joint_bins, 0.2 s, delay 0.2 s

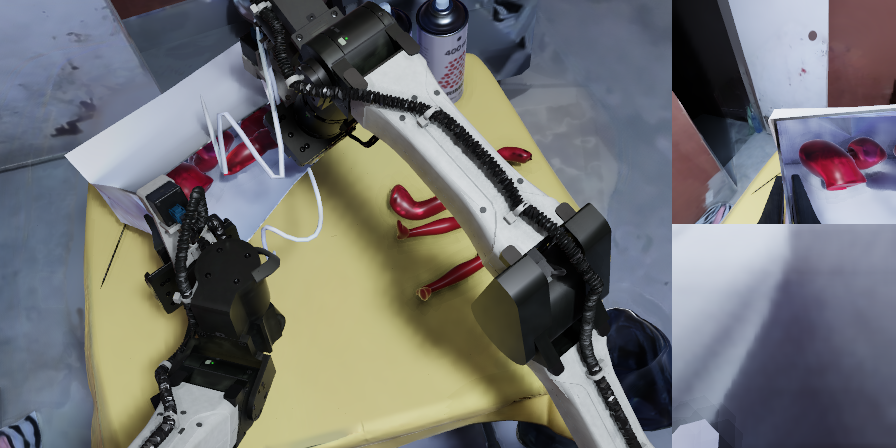R joints 27 132 143 -76 -9 -3, 462 28 200, 30 32 -90, 54 -83 -12, 20. L joints -26 81 37 33 -57 0, 387 200 222, 85 52 -10, 50 -85 -15, 6. Camera 9 -10 861, 45 3 -89, -19 -97 -12

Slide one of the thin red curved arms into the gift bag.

128 128 128 128 128 128 40 128 128 128 128 128 128 1
